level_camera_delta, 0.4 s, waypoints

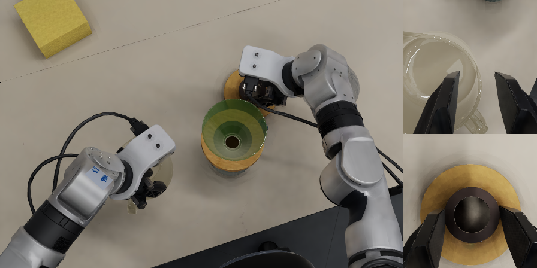R 92 898 331, -53 84 11, 21 0 98, 48. L -71 850 159, 41 90 11, 62 -19 -77, 33. Camera 925, 0 96 27, 100 0 0

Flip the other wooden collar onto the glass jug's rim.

R500494500500500500457 L496494500500500501501
